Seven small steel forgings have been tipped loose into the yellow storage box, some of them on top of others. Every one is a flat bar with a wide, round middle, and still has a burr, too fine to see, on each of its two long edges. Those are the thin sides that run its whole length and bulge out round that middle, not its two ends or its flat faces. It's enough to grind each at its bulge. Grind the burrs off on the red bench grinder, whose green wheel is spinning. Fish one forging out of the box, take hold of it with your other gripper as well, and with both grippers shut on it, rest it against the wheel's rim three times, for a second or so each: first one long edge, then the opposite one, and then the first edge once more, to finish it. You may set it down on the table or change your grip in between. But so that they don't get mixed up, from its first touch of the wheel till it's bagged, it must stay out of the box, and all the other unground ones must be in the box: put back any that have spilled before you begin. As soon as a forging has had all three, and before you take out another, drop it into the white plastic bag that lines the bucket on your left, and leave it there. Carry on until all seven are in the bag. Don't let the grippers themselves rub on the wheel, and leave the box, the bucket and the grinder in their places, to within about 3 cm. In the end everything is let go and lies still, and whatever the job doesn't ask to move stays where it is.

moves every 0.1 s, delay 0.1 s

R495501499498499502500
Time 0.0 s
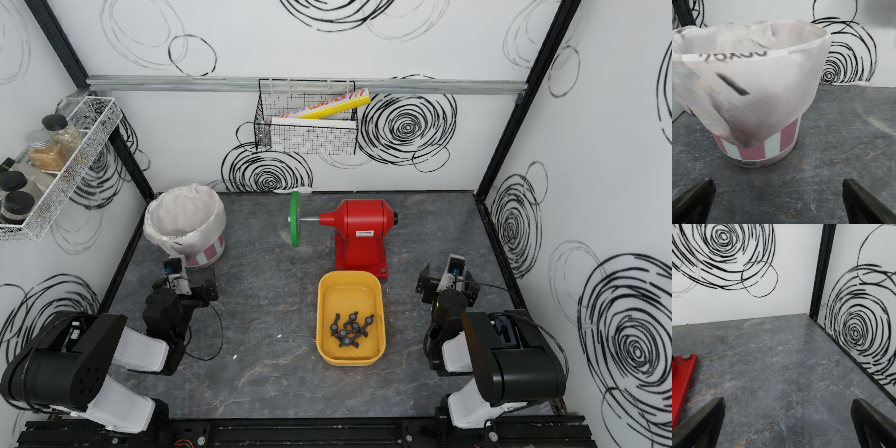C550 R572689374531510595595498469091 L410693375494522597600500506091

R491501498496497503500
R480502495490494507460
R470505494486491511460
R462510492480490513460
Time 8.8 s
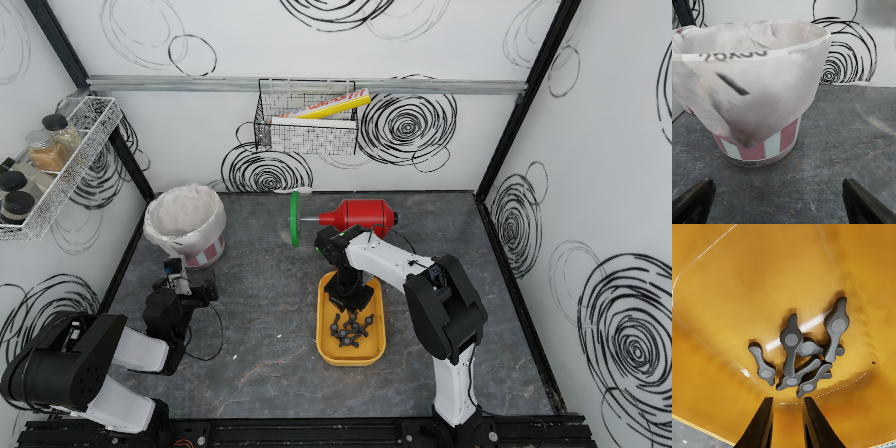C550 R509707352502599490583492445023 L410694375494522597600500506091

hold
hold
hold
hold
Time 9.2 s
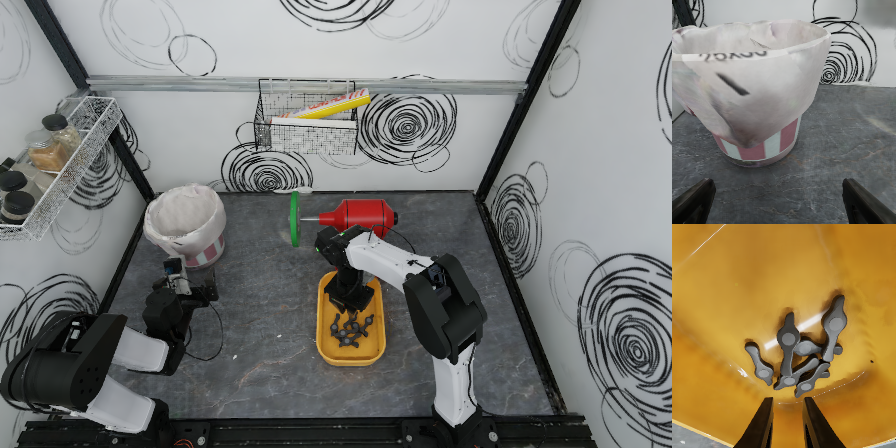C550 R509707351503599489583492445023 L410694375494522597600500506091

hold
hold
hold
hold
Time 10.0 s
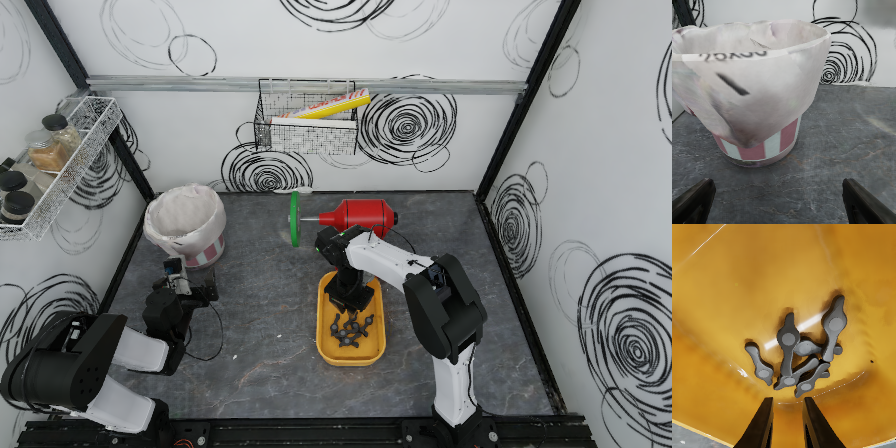C550 R509707351503599489583492445023 L410694375494522597600500506091

hold
hold
hold
hold
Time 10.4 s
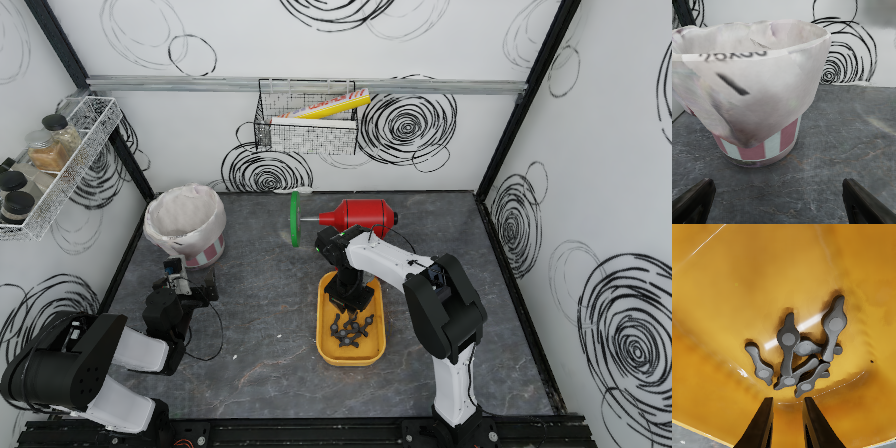C550 R509707351503599489583492445023 L410694375494522597600500506091

hold
hold
hold
hold
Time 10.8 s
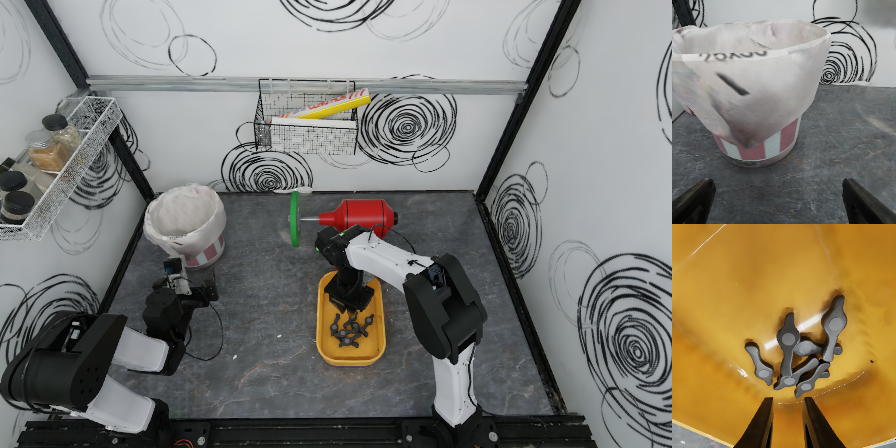C550 R509707351503599489583492445023 L410694375494522597600500506091

hold
hold
hold
hold
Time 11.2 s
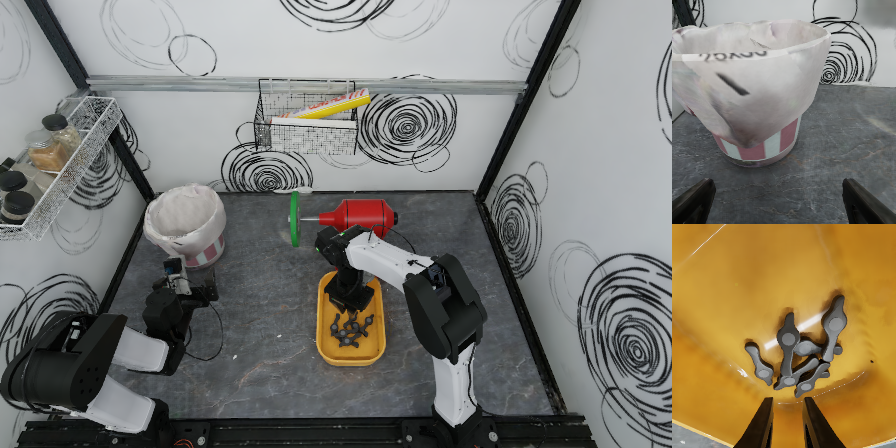C550 R509707351503599489583492445023 L410694375494522597600500506091

hold
hold
hold
hold
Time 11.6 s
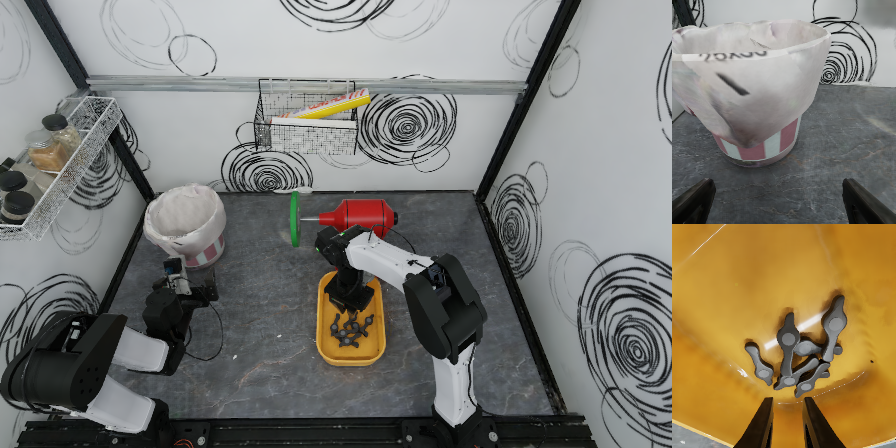C550 R509707351503599489583492445023 L410694375494522597600500506091

hold
hold
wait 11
R499503500498500499500
R499507500496499497500
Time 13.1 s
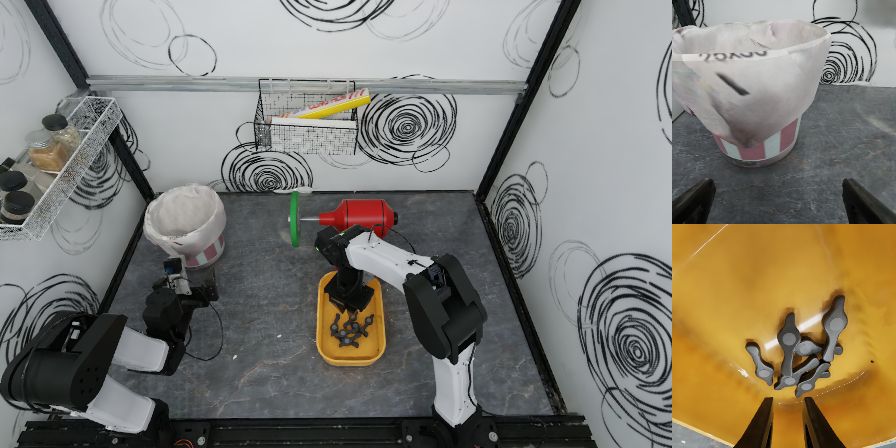C550 R509707352503599489583492445023 L410694375494522597600500506091

R500515499493499495510
R502521495491498494510
R504518493492498494506
R504514492494498496500
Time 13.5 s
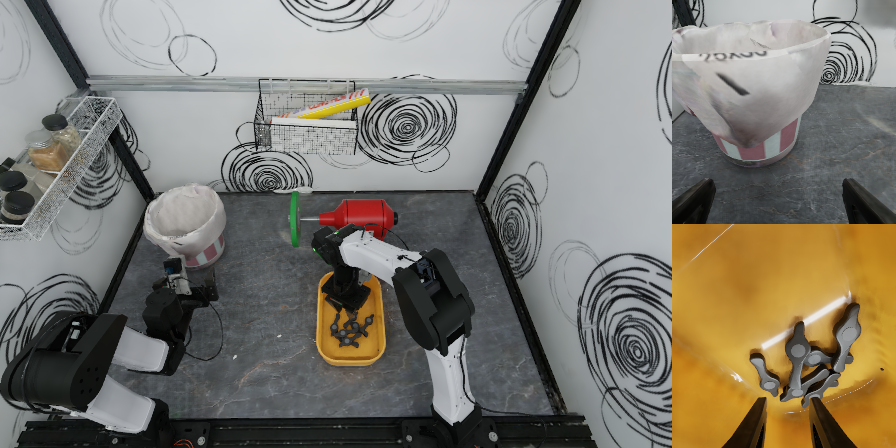C550 R508711353506599485583487445032 L410694375494522597600500506091

R503511492496498497500
R503510492497498498500
R503512492497499498500
R504514492498499498500
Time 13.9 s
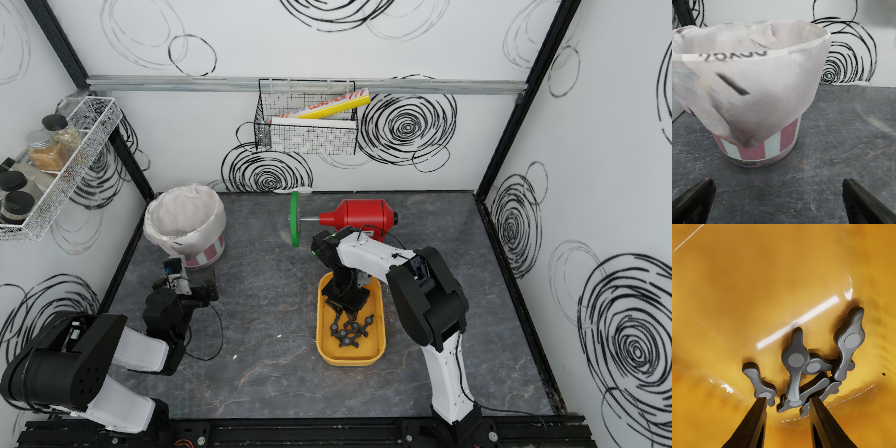C550 R508714352507598483583484446032 L410694375494522597600500506091

R504515492497499498500
R504514492497499498500
R503514493
R503512492
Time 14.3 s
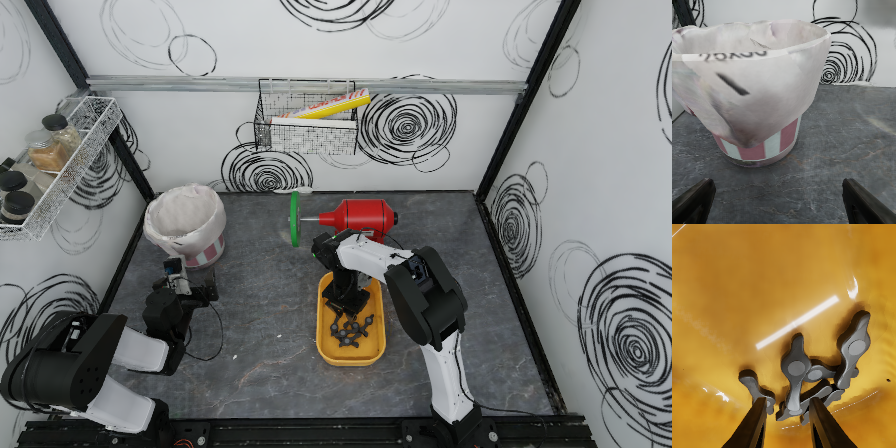C550 R508716352507598482583484446032 L410694375494522597600500506091

R503511492
R503509493
R503508492
R503507492
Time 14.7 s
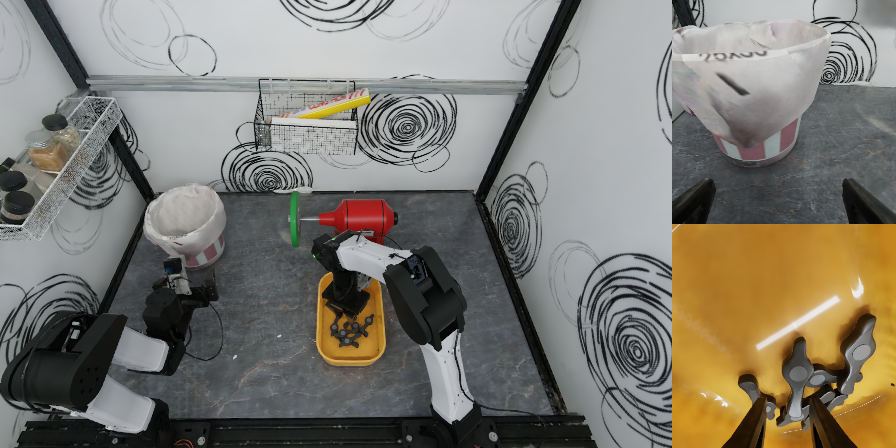C550 R508717352507598482583484446032 L410694375494522597600500506091

R504507492
R503506493
R501504495
R500501497
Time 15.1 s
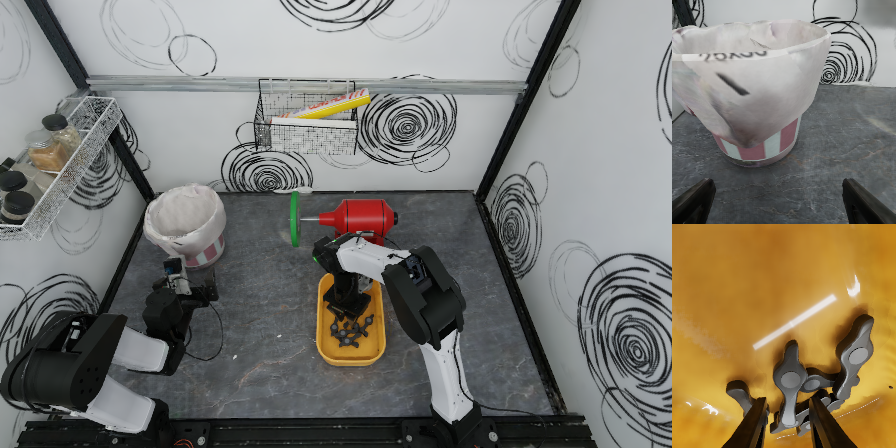C550 R509718351509598481582482446032 L410694375494522597600500506091

R499500499
hold
hold
hold
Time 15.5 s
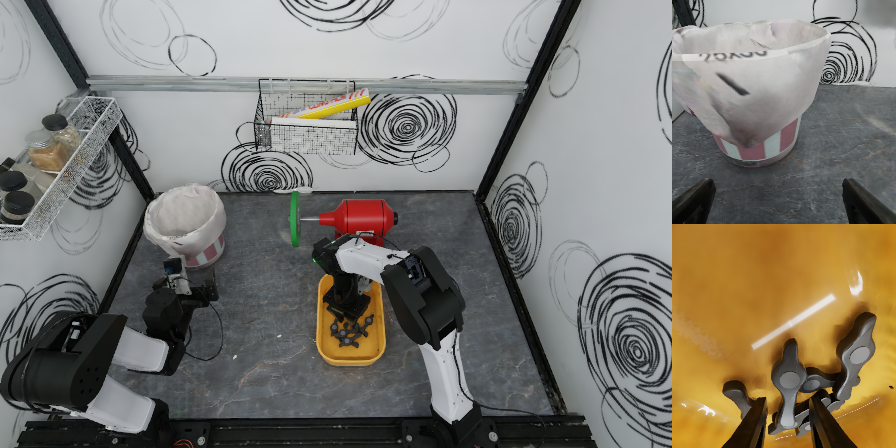C550 R509719350509598480583481447032 L410694375494522597600500506091

hold
hold
hold
hold
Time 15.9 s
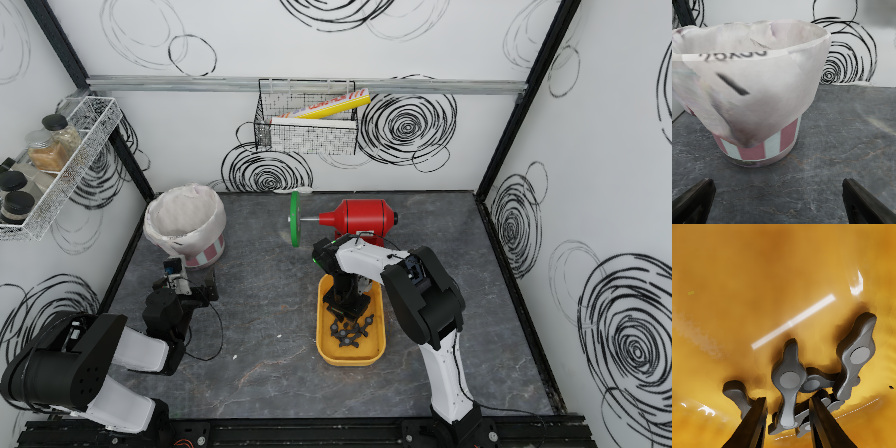C550 R509719350509598480583482447032 L410694375494522597600500506091

hold
hold
hold
hold
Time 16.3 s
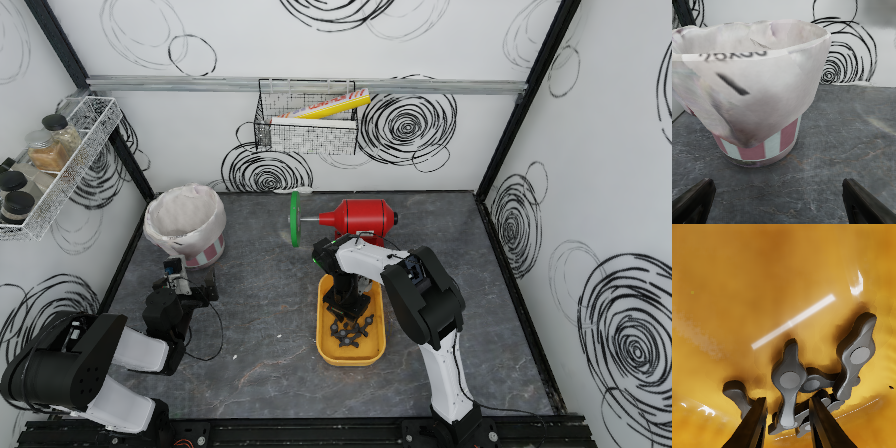C550 R509719350509598480583482447032 L410694375494522597600500506091

hold
hold
hold
hold
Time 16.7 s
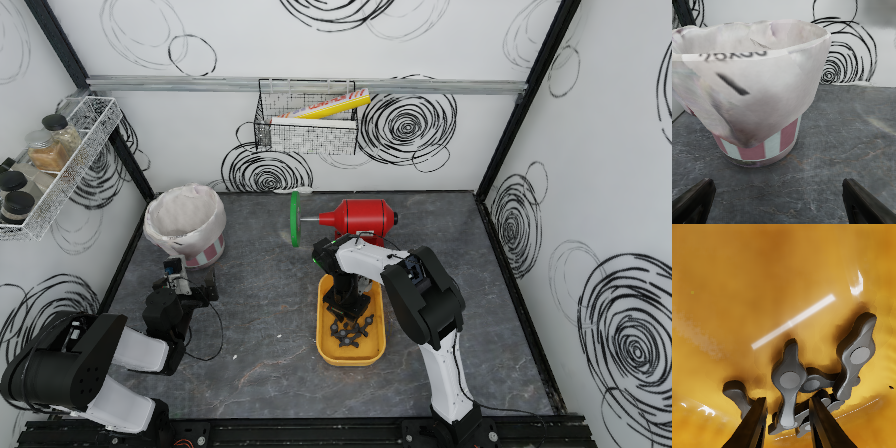C550 R509719350509598480583482447032 L410694375494522597600500506091

hold
hold
hold
hold
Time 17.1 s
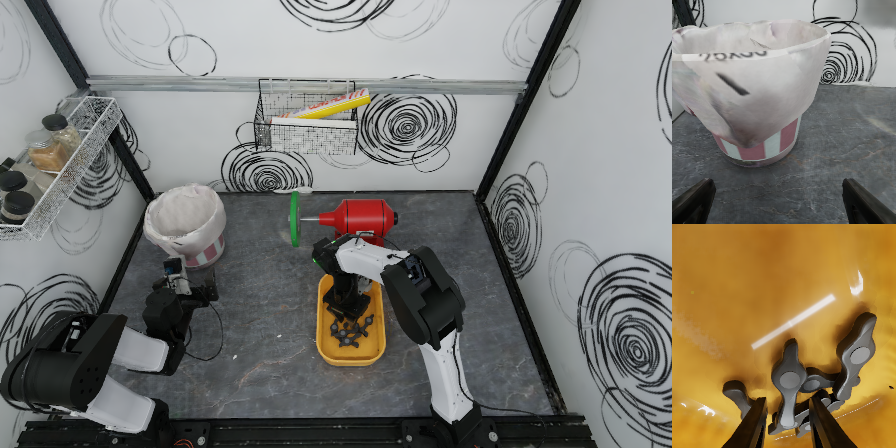C550 R509719350509598480583482447032 L410694375494522597600500506091

hold
hold
hold
hold
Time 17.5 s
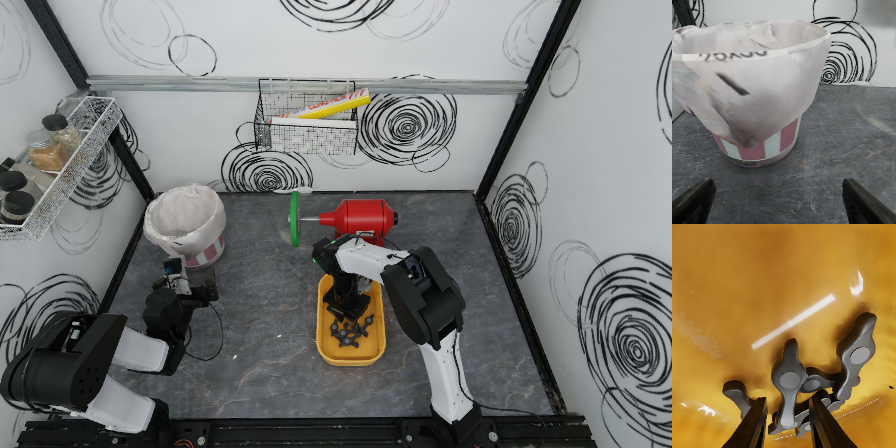C550 R509719350509598480583482447032 L410694375494522597600500506091

hold
hold
hold
hold
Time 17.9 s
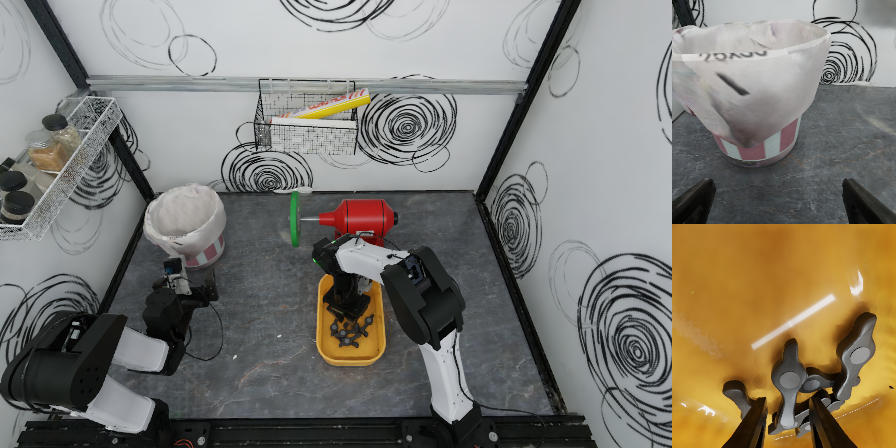C550 R509719350509598480583482447032 L410694375494522597600500506091

R500500500 L502500500499501500500
R499500499 L503499500499502499500
L507499500497506499460
R499500499 L510496501496508498460
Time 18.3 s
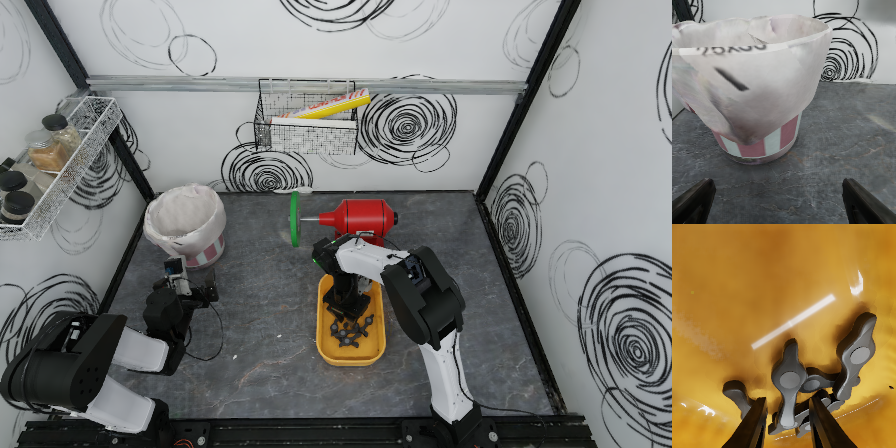C550 R509719350509598480583482447032 L411695375494524597600500506081

R499500499500500500467 L514494502495511497460
R499500499500500500467 L515495502494512497475
R500499499500500501488 L516499501493512496485
R500498499500500500488 L517502500492513496500
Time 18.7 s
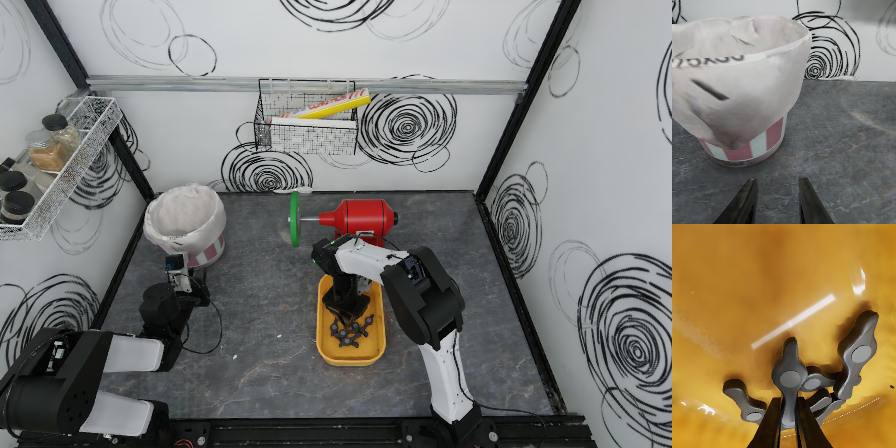C550 R509719350509598480583482447012 L414692376503527596600498497029

R500491501500501500488 L517502500491513496500
R500484502 L516499500492513496500
R498473504501498501490 L517497500493513495500
R498465505502495502490 L517498499492513495500
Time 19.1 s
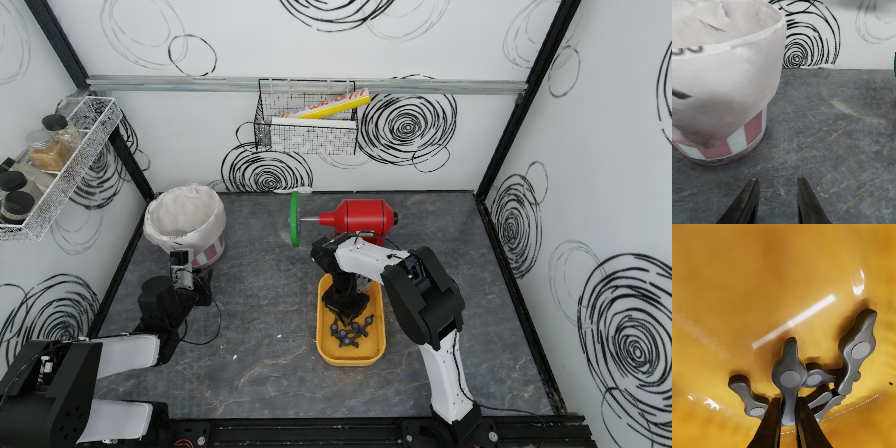C550 R508717351509598481583482447012 L418693376515534593599494486028

R497466505503489504490 L517499499492513495500
R497469505505483506490 L517497499493513495500
R496473505507478508490 L516496498493513494500
R494476507509475509490 L517495498493513494500
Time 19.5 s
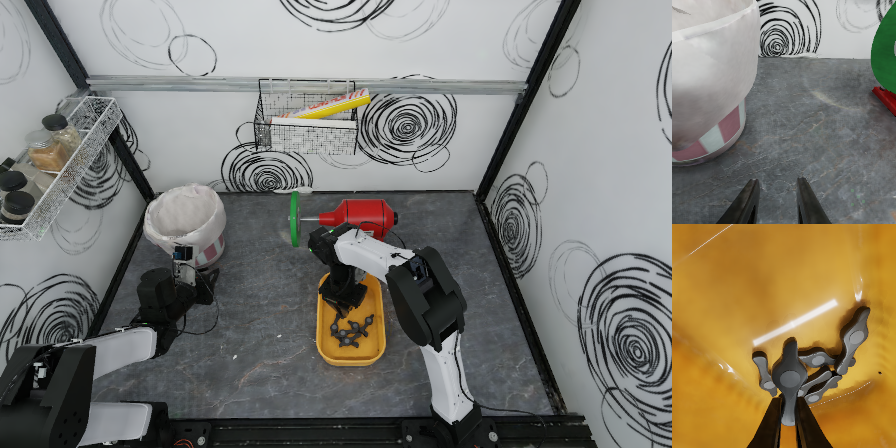C550 R506711353507598484588487455012 L423693376527540587596487476028

R492477509510473509490 L517493499494513494500
R490479511512472509490 L517492499494513494500
R489481513513471509490 L516493498494512494500
R488481515514471509490 L516495498493512494500
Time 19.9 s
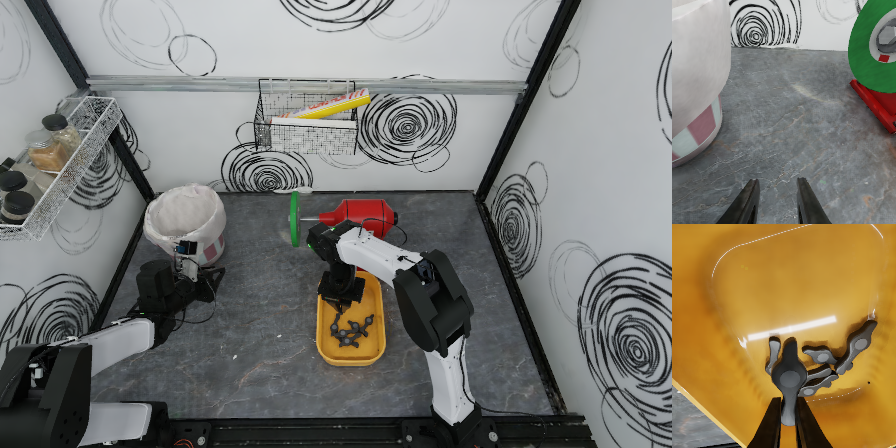C550 R504706354502599490597495477012 L427692377538544581592480468028

R488482516515472509490 L517497497493512494500
R489483516515472508490 L516498497492512493500
R489484515516472508490 L516499497492512493500
R489485515516471507490 L516499497492512493500
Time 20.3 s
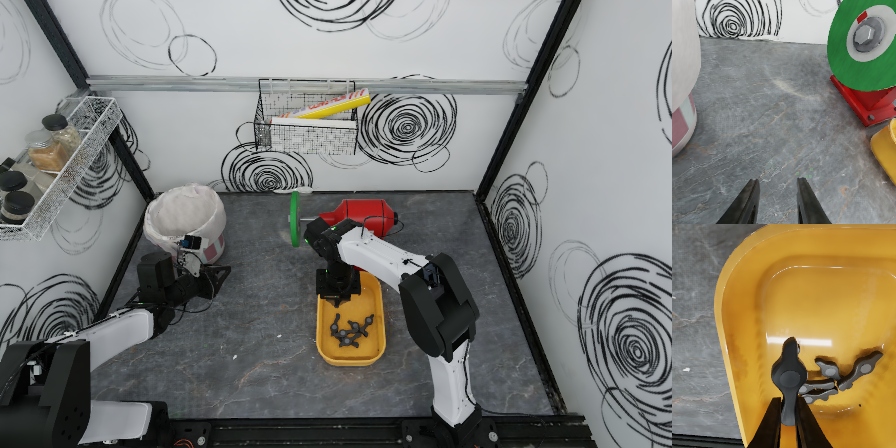C550 R500703357496600500600504503012 L431691377548547574587472460028

R488486515517471506490 L516498497492512493500
R487485516517472506490 L516497497492512493500
R487485516518472506490 L516496497493512492500
R487484516518472506490 L516496497493512492500
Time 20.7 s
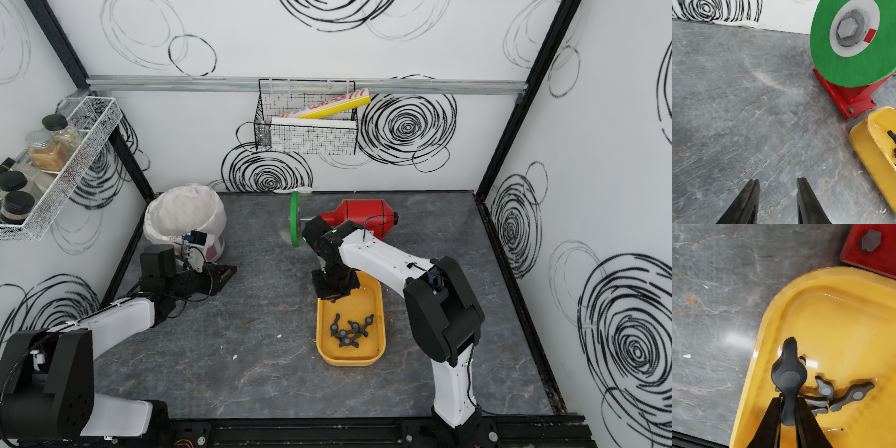C550 R497701359491599509595506530012 L436691377558549565581463455028

R487484517519472506490 L516497496492512491500
R486484517519472506490 L516496497492512491500
R485484517520472505490 L516495496493512491500
R484484518520472504490 L516495496493512491500
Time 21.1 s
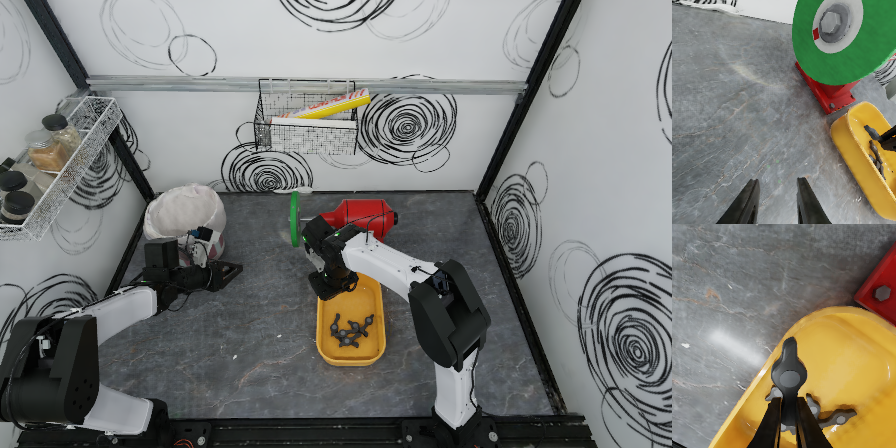C550 R495700361485597517584504554012 L440691377567549556574454451028

R484484518521473504490 L516495495493512491500
R484484518521473504490 L516495495492511490500
R484484518522474504490 L517494495492511490500
R483482519523474504490 L517494495492511490500
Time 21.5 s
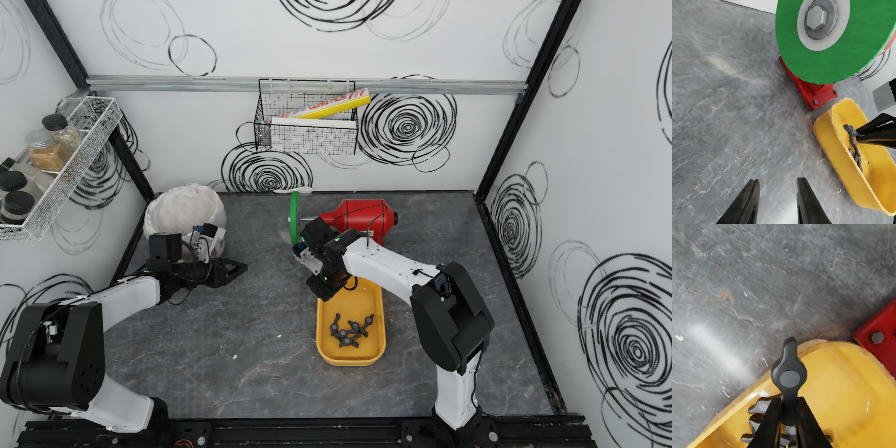C550 R492700363479595524567496574012 L443691377575547546566445449028

R482482519523474504490 L517494495492511489500
R482481519524474503490 L518494494492511489500
R482481520524474503490 L519494493491511488500
R482481519525474502490 L519493494491511488500
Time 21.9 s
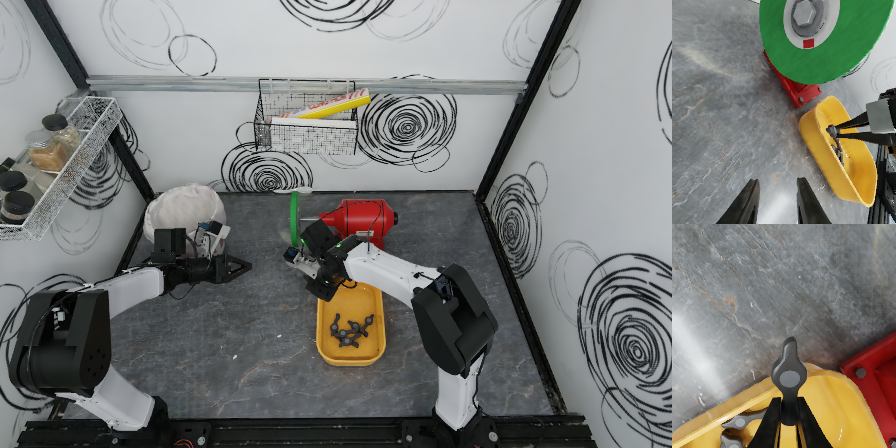C550 R490700365473591532547484587012 L447690377582544537558437448028

R481481520525475502490 L518492494491511488500
R481480520526475502490 L518492494491511488500
R481480520526476502490 L518492494491511488500
R481480520527476502490 L518493493490510487500
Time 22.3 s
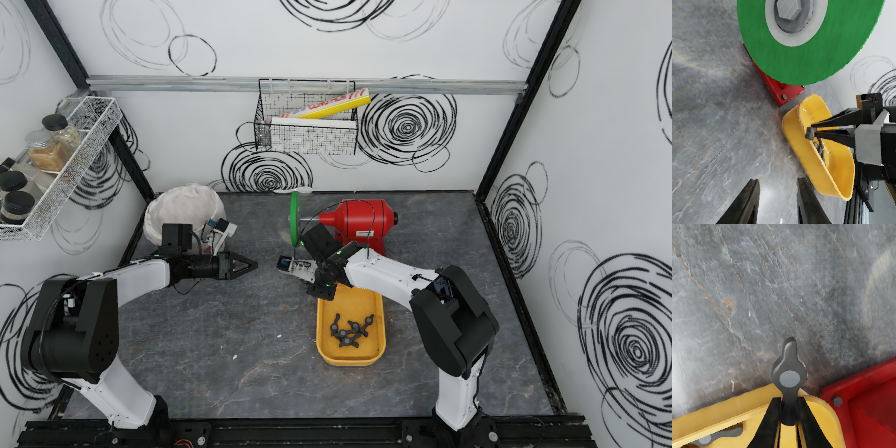C550 R487701368467586538524468592012 L451690377588539528548429448028

R481478521525478502490 L518494494491509488500
R482476523524480502490 L519494494492508489500
R484474523520486503490 L519494497495506492500
R488477520515491504490 L517494500498505494500
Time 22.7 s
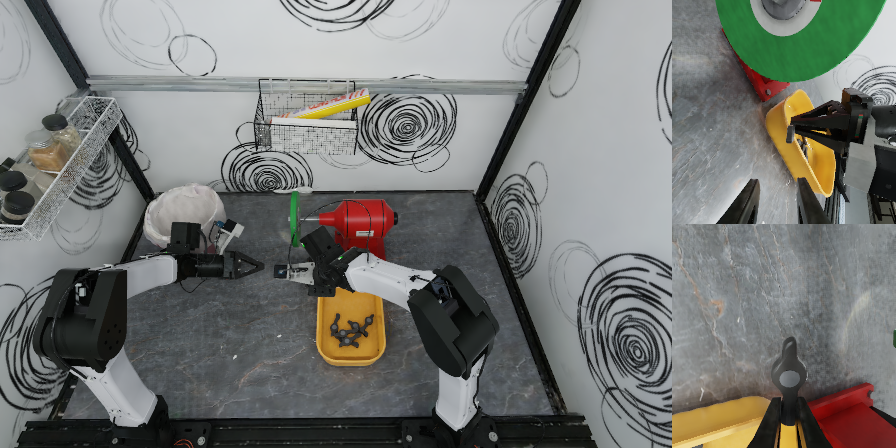C550 R484701372461580545504453588012 L456690376592534519539421452028

R492480518511495504490 L515494501499504495500
R493482517509497505490 L511495502500503496500
R492482515508498505490 L511496502500502496500
R492482515507499506490 L511496502500502496500
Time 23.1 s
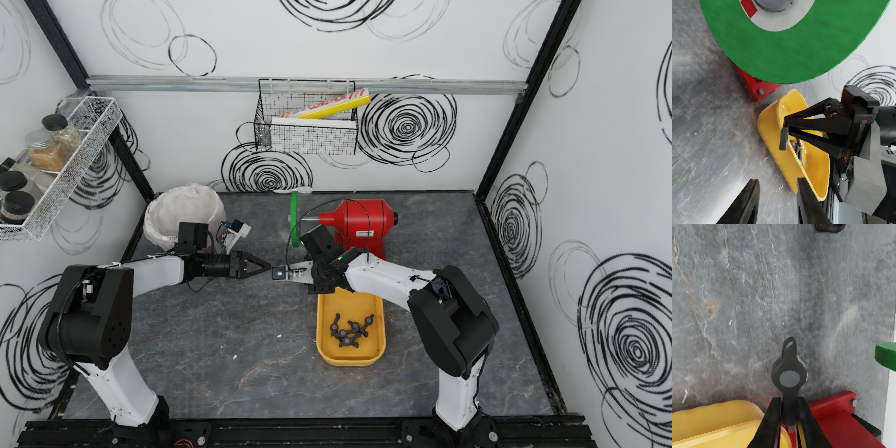C550 R483700373459579546498448586012 L460690376593532517536419453028

R492483514507499506490 L511498502500502497500
R493483514506500506490 L509500500500502498500
R493484514506500506490 L506501500
R493484514506500506490 L504501500
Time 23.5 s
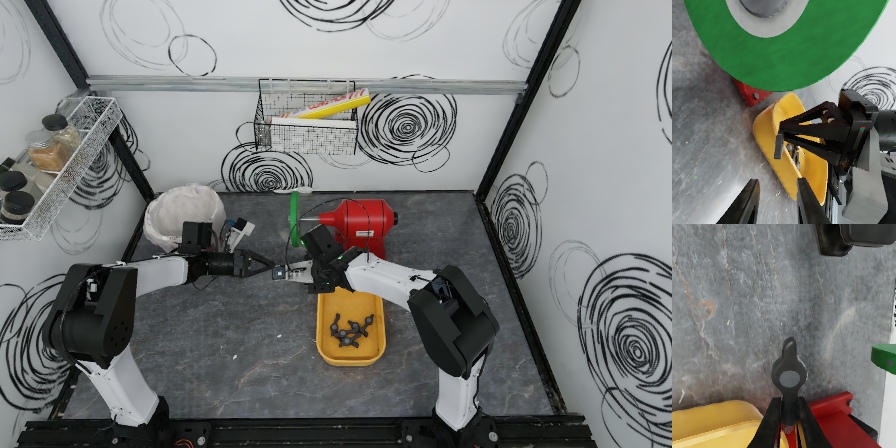C550 R483699373459578547497448585012 L462690377594530516535419452028

R493486512505500505490 L503501500
R494490507504499504490 L503502499
R495494503502499503490 L503502499
R498498500 L502501499
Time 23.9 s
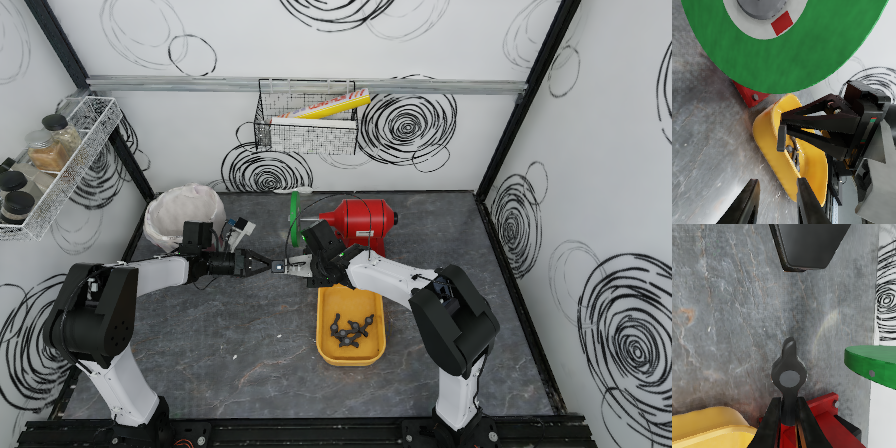C550 R482696377456574551500443582012 L463690377594530516534419452028

hold
hold
R501501499 L501498499
R502501499
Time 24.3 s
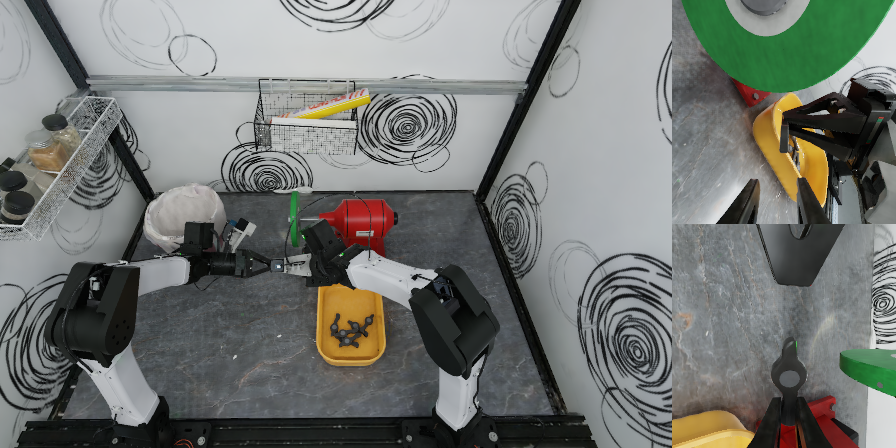C550 R481695377455573551500443582012 L463690377594530516534419452028

R502501499
R501501499
R501501498
R501501498
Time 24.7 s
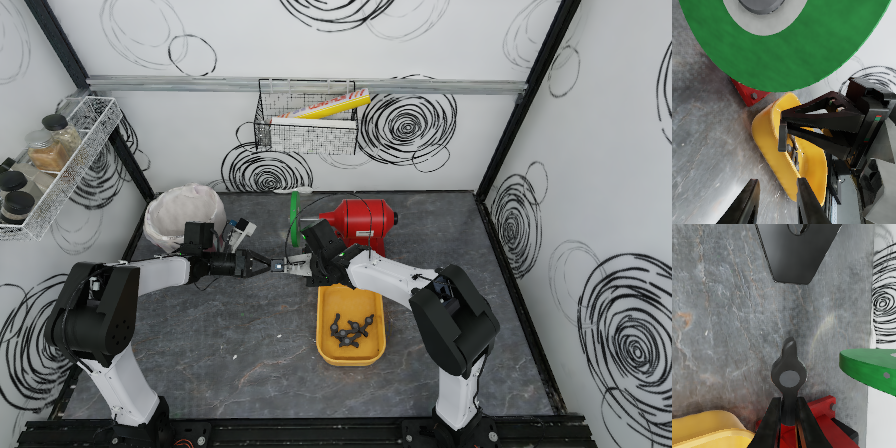C550 R481695377455573551500443582012 L463690377594530516533419452028

R501501498
R501501498
R501501498
R501501498
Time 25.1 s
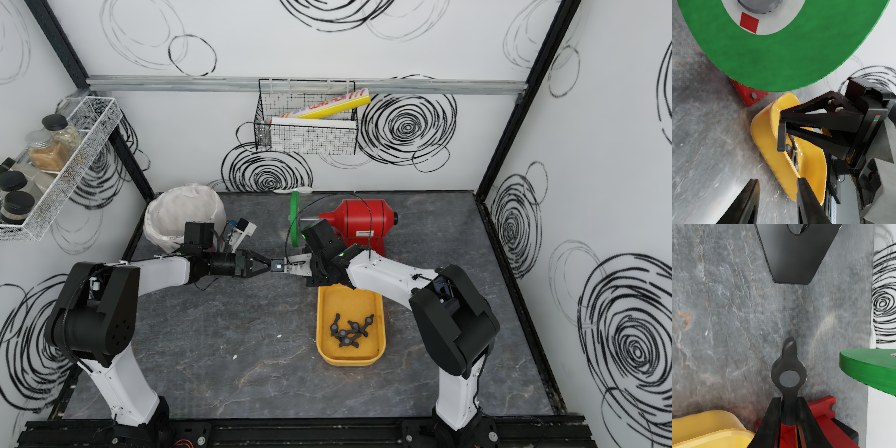C550 R481695377455573551500443582012 L463690376594529515533419452028

R501501498
R501501499
hold
hold
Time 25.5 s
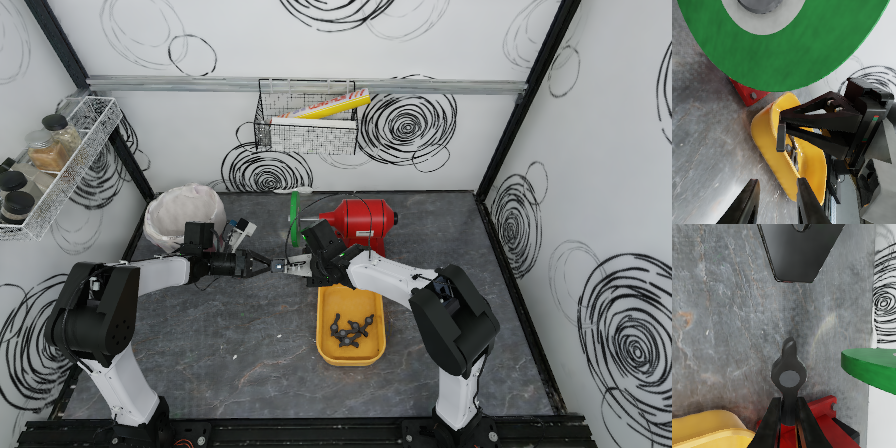C550 R481696377455573551500443582012 L463690376594529515533419452028

hold
hold
hold
hold
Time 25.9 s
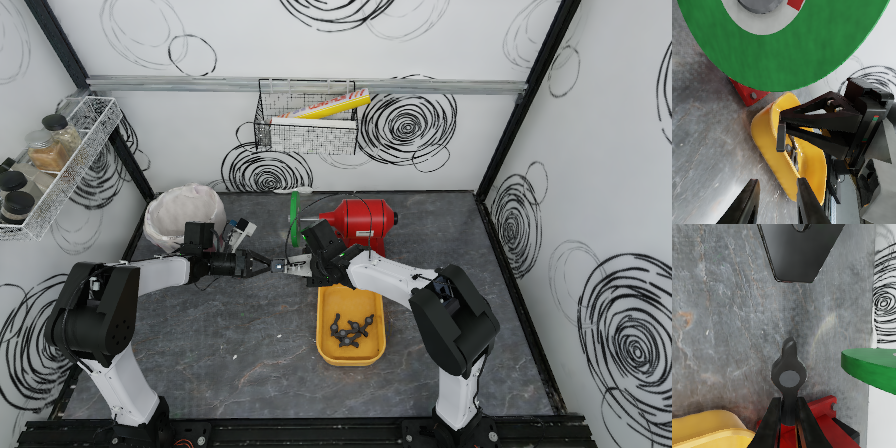C550 R481696377455573551500443582012 L463690376594529515533419452028

hold
hold
hold
hold
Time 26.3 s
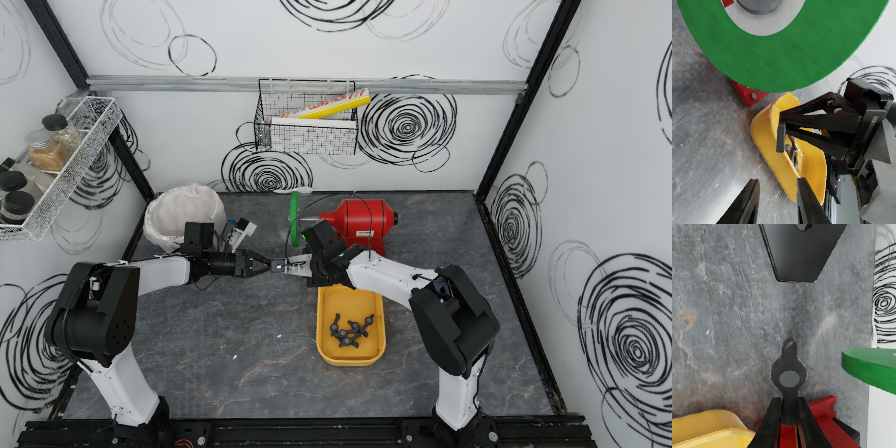C550 R481696377455573551500443582012 L463690377594529515533419452028

hold
hold
hold
hold
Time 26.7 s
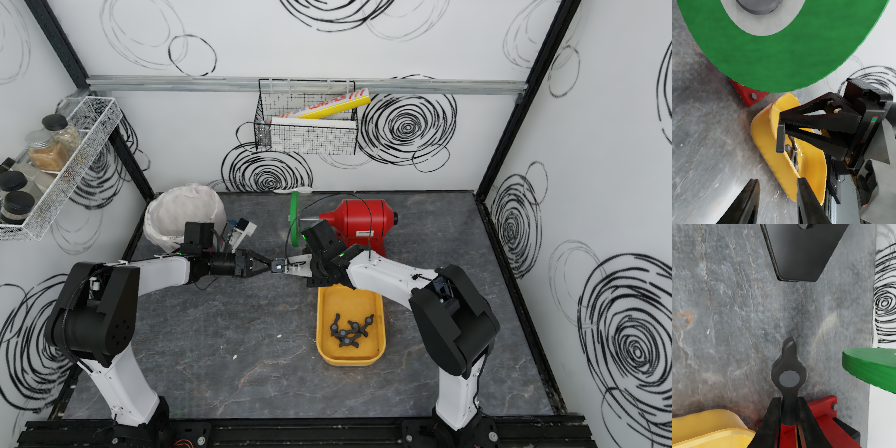C550 R481696377455574551500443582012 L463690377594529515533419452028

hold
hold
hold
hold
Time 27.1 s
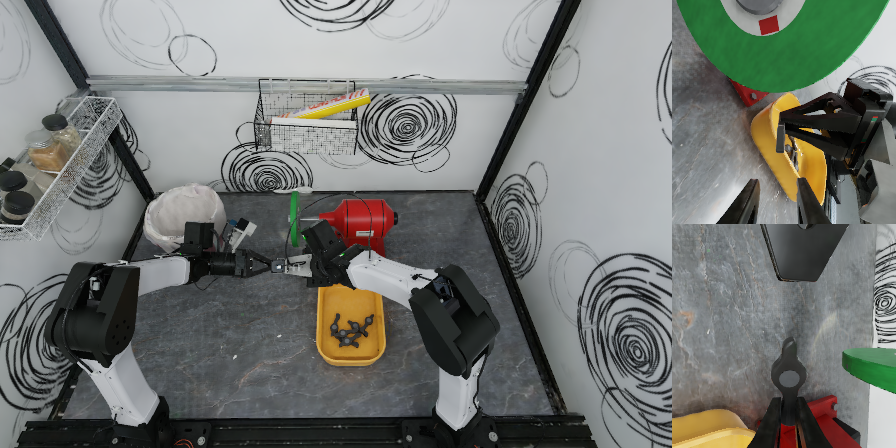C550 R481696377455574551500443582012 L463690377594529515533419452028

hold
hold
hold
hold
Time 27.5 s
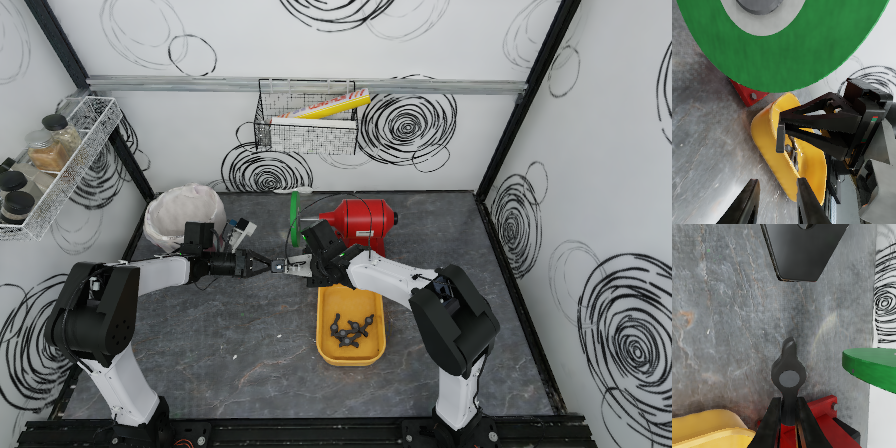C550 R481696377455574551500443582012 L463690377594529515533419452028

hold
hold
hold
hold
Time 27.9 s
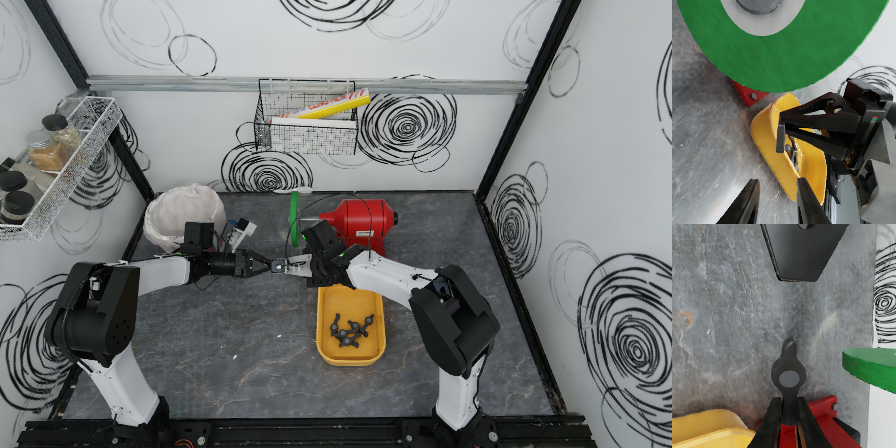C550 R481696377455574551500443582012 L463690377594529515533419452028

R499496502499500501490 L500499502
R497493504498501502490 L500498504
R496489512498501502490 L500496508
R494484522498501504490 L501495510499499500500
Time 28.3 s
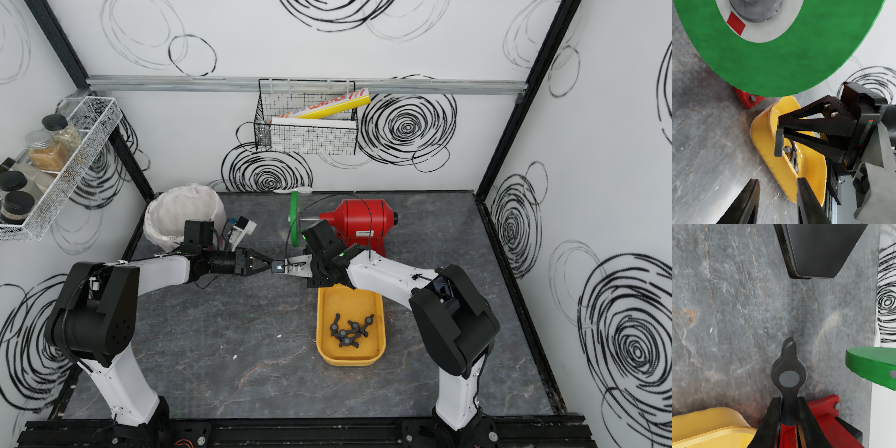C550 R482696377455574550499444583012 L463688378594529516533419451028

R494487522498501504490 L501496511497498500500
R496499516497500501490 L501498511496498500500
R497510505495499499490 L504501510496498500500
R497512501495499499490 L507504508496499501500
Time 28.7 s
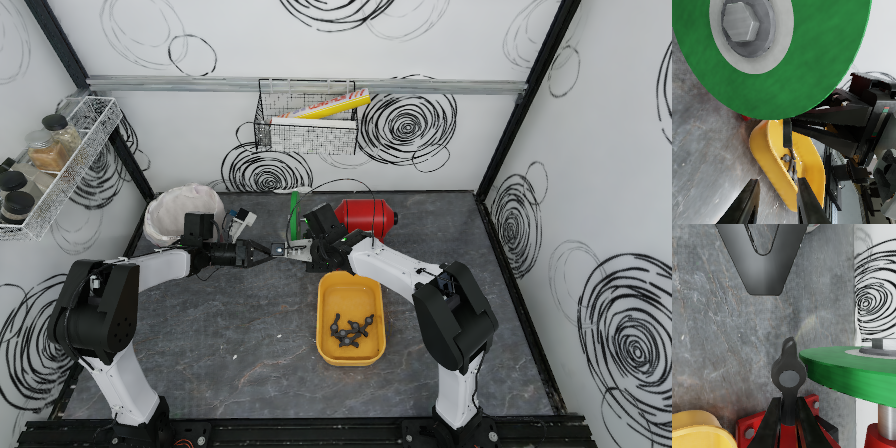C550 R481689383453572552503443582012 L464685382595528517532420450028

R496510501497499499490 L510507505496499501500
R496507503 L511508505498498501500
R496506504 L508508505498498501500
R496506504 L507508506499497502500
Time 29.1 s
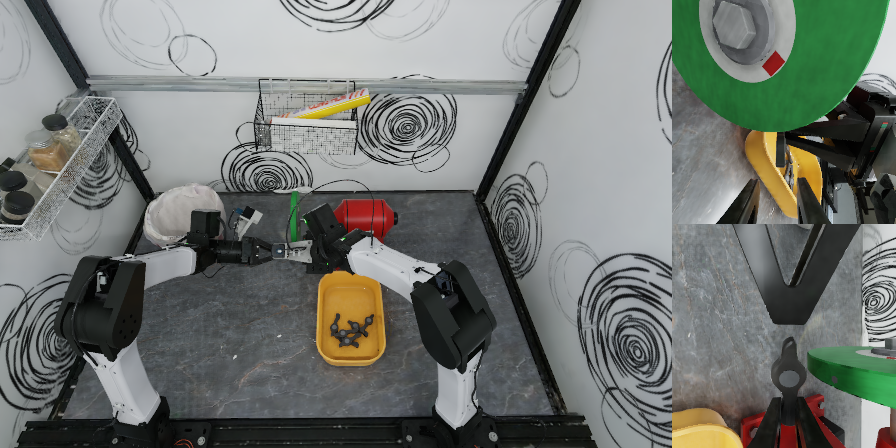C550 R481690382454573550502445583012 L467685383595528515532418452028

R496506503 L506509506499497502500
R498504501 L507508506500497502500
L506507505
L505507506
